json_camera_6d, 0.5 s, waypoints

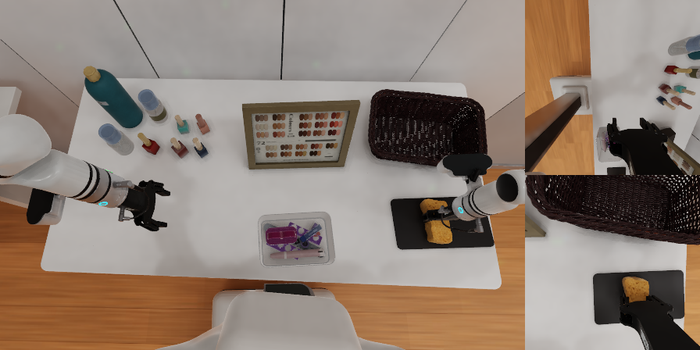R 456 114 822, 6 30 95, 100 -5 -5, 39. L -214 71 664, 29 30 91, 1 -95 31, 61. Camera 850, -3 -31 -95
{"right": {"position": [0.456, 0.114, 0.822], "rotation": [-0.028, -0.954, 0.298, 0.998, -0.046, -0.052], "gripper": 0.039}, "left": {"position": [-0.214, 0.071, 0.664], "rotation": [-0.957, 0.083, 0.278, 0.007, -0.951, 0.309], "gripper": 0.061}}

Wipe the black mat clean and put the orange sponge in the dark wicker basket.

{"right": {"position": [0.451, 0.114, 0.822], "rotation": [-0.016, -0.955, 0.297, 0.997, -0.038, -0.068], "gripper": 0.000}, "left": {"position": [-0.214, 0.071, 0.664], "rotation": [-0.957, 0.084, 0.278, 0.007, -0.951, 0.310], "gripper": 0.062}}
